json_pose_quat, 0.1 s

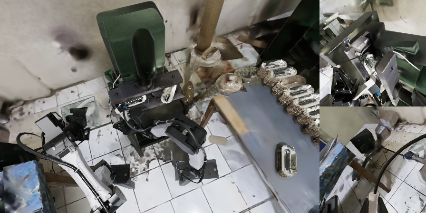R 236 188 106, 14 93 -35, 77 -32 -54, 8. L 200 267 286, 75 -11 -65, 65 -8 76, 92. Camera -128 -48 984, 47 0 -88, -5 -100 -2
{"right": {"position": [0.236, 0.188, 0.106], "rotation": [0.486, -0.756, -0.319, -0.300], "gripper": 0.008}, "left": {"position": [0.200, 0.267, 0.286], "rotation": [0.317, 0.684, 0.599, 0.268], "gripper": 0.092}}

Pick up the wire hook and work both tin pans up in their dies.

{"right": {"position": [0.236, 0.188, 0.105], "rotation": [0.484, -0.758, -0.319, -0.300], "gripper": 0.000}}
